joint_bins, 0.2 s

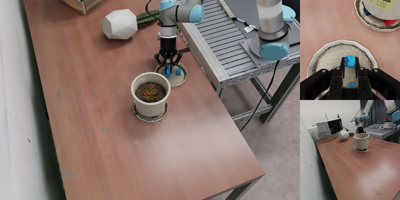R joints -39 -65 125 -135 -58 64, 499 -55 57, 17 54 -83, 95 -31 -1, 21. Camera 895 734 1153, -19 -51 -84, -93 36 0

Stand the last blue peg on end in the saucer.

129 132 129 123 128 129 0
